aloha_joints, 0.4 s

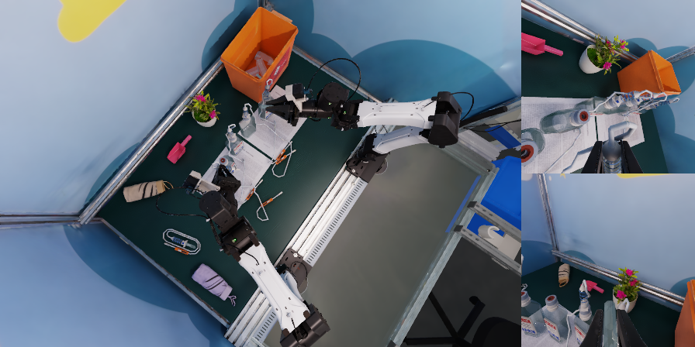R joints 21 75 45 29 -13 -1, 387 -114 302, 83 56 -1, 56 -83 1, 10. L joints -15 79 66 -16 21 -41, 391 135 266, 69 -56 -46, -10 -71 70, 17. Camera 211 167 941, 11 -14 -98, -80 -60 0
[-0.266, 1.381, 1.148, -0.281, 0.365, -0.716, 0.19, 0.373, 1.309, 0.784, 0.515, -0.222, -0.017, 0.11]

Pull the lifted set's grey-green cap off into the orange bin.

[-0.294, 1.362, 1.078, -0.128, 0.309, -0.573, 0.00, 0.204, 1.433, 0.923, 0.476, -0.397, -0.025, 0.05]
